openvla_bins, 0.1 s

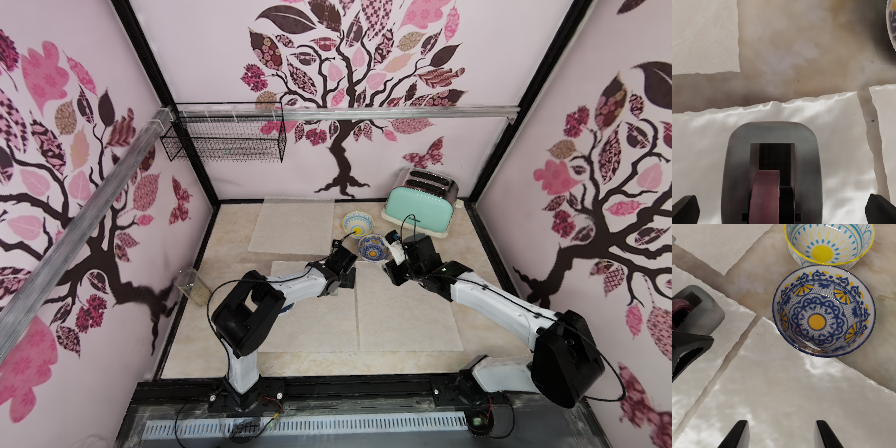R 171 130 856, -37 2 93, 85 -39 35, 37. L -3 172 945, 7 7 100, 99 11 -8, 93. Camera 880, 1 -65 -76

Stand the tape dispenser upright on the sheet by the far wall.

128 128 128 128 128 128 101 128 129 129 128 128 128 255
